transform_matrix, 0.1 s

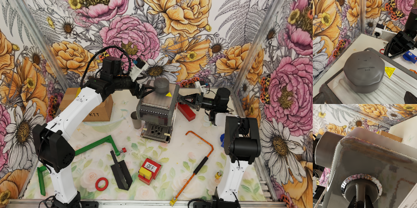R 453 -178 227, 27 96 0, 31 -9 -95, 10. L 450 -6 339, 41 -83 -38, -90 -44 1, 95. Camera -124 -52 883, 64 1 -77, 1 -100 -1
right matrix: 0.914 0.306 0.266 0.453 -0.252 -0.086 0.964 -0.178 0.318 -0.948 -0.002 0.227; gripper: 0.010
left matrix: 0.173 -0.898 0.405 0.450 -0.337 -0.441 -0.832 -0.006 0.926 0.008 -0.379 0.339; gripper: 0.095

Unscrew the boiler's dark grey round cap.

right matrix: 0.951 -0.184 0.249 0.451 -0.245 0.044 0.969 -0.178 -0.189 -0.982 -0.003 0.229; gripper: 0.004
left matrix: 0.174 -0.897 0.406 0.450 -0.337 -0.442 -0.831 -0.006 0.925 0.008 -0.380 0.339; gripper: 0.096
